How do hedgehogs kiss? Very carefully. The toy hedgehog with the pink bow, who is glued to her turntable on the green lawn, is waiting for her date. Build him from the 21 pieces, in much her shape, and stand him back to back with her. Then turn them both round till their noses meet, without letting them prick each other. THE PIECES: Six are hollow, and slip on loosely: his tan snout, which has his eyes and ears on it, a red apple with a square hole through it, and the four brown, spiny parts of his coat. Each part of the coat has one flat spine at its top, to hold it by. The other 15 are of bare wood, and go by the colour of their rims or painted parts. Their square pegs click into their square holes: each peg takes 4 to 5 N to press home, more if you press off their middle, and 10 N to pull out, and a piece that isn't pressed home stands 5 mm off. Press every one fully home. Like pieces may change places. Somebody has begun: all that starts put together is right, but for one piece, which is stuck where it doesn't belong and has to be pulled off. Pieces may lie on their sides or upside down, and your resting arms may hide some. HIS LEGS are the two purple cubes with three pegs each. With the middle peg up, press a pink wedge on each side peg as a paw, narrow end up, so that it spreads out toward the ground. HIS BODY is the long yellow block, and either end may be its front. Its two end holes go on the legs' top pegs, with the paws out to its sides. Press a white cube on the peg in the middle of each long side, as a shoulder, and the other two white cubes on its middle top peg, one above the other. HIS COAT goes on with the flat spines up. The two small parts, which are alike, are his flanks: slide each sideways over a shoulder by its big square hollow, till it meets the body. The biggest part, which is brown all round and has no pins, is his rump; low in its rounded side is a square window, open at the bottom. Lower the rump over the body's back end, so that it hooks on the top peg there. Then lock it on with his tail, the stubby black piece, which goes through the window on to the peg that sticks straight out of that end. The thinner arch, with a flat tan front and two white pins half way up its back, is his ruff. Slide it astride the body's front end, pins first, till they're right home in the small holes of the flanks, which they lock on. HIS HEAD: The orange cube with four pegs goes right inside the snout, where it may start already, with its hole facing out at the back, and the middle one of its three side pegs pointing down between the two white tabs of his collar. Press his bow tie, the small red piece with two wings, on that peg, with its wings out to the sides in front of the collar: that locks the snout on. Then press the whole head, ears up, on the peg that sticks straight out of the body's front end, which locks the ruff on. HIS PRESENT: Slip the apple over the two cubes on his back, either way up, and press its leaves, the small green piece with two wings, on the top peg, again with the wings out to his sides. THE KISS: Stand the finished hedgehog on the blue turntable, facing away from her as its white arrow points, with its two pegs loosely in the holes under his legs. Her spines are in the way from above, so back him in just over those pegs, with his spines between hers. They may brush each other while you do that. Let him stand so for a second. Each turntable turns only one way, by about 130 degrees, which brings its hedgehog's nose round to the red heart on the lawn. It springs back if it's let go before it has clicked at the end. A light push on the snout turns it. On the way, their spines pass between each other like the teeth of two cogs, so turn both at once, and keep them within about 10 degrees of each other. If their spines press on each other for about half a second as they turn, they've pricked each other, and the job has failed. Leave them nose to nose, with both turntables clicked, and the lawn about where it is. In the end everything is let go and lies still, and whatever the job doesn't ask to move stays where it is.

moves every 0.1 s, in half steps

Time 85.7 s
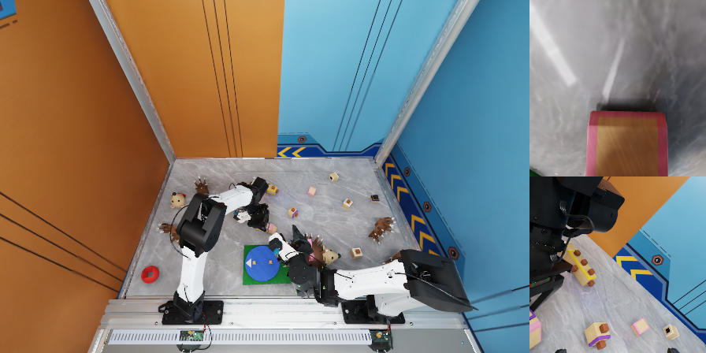C549 R517673339480509598573435521056 L498718363533594490526501597031

L496508503
L496506503
L496506501
L496506501
L496506501
L496508501
L496506501
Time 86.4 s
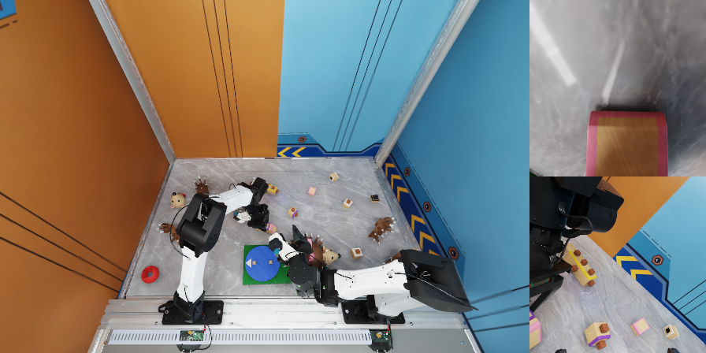C549 R517673339480509598573435521056 L498718363533594491526501597031

L496506503
L498504502
L498504502
L498504502
L496504503
L496504503
L496504503
L496504503
L498504502
L496504503
L496504501500500500526
